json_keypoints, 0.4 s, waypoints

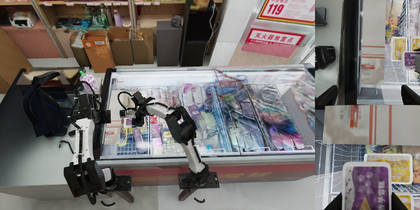R 339 127 56, 1 49 -87, 100 3 3, 60. L 298 283 191, 50 1 -87, 3 -100 1, 87. Camera -182 -7 991, 57 -2 -82, -3 -100 0
{"right": {"points": [337.6, 67.7, 160.3, 299.2, 125.4, 54.5, 379.1, 128.0, 57.1]}, "left": {"points": [237.8, 281.9, 294.8, 299.5, 229.5, 191.2, 296.1, 336.7, 190.5]}}

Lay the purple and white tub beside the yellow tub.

{"right": {"points": [340.0, 65.9, 129.6, 303.1, 123.4, 23.6, 380.6, 125.8, 26.3]}, "left": {"points": [238.3, 281.8, 295.1, 299.4, 229.4, 191.2, 296.1, 336.8, 190.6]}}
